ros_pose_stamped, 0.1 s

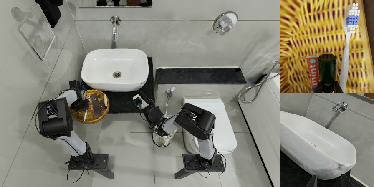R 333 39 165, 90 44 5, 38 -82 42, 34. L 315 406 30, 18 15 -97, 3 -99 -15, 17. Camera -151 20 905, 56 1 -83, 1 -100 -1
right_pose: {position: {x: 0.3330, y: 0.0386, z: 0.1655}, orientation: {x: -0.621, y: -0.298, z: -0.725, w: 0.006}}
right_gripper: {position: 0.0344}
left_pose: {position: {x: 0.3149, y: 0.4059, z: 0.0304}, orientation: {x: -0.993, y: -0.007, z: -0.091, w: 0.075}}
left_gripper: {position: 0.0169}

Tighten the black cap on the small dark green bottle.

right_gripper: {position: 0.0346}
left_pose: {position: {x: 0.3163, y: 0.4014, z: 0.0631}, orientation: {x: -0.991, y: -0.009, z: -0.103, w: 0.079}}
left_gripper: {position: 0.0097}
